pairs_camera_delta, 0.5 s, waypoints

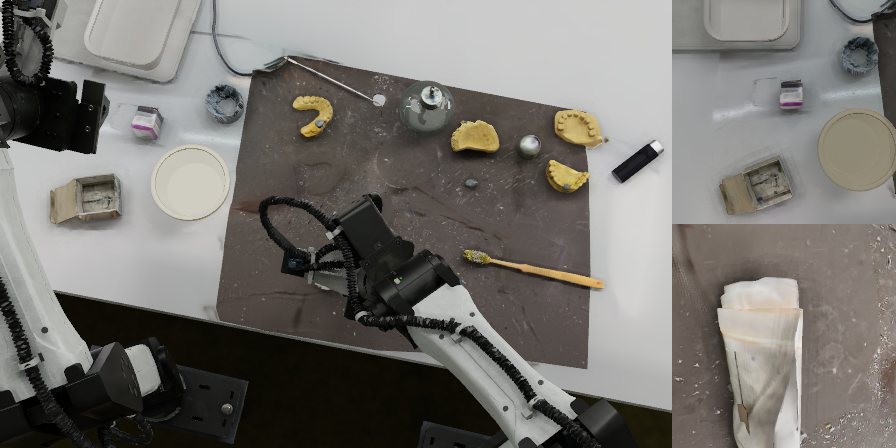R 37 65 1052, -16 -1 99, 19 -98 2, 9. L -283 -128 847, 11 -23 97, 97 23 -6, 94. Camera 1101, 0 -24 -97

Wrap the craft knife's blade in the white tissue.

R: position x=+3 y=-3 z=+6 rotation rx=+2.3 ry=+1.3 rz=-0.2 grip=-5 | L: position x=+0 y=+0 z=+0
